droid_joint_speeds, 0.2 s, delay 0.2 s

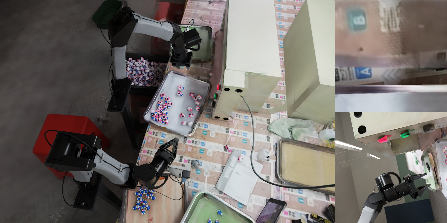R joints 2 94 25 67 -64 100, 326 -69 186, 41 91 -1, -18 7 -98, 44. L joints 29 99 68 -47 -1 -55, 310 405 84, 19 13 -97, 98 -11 17, 49. Camera 355 -402 974, -8 51 -86, 99 16 0

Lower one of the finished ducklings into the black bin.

[0.00, 0.00, 0.00, 0.00, 0.00, 0.00, 0.52, -0.15, -0.10, -0.09, -0.03, 0.00, -0.28, 0.46]
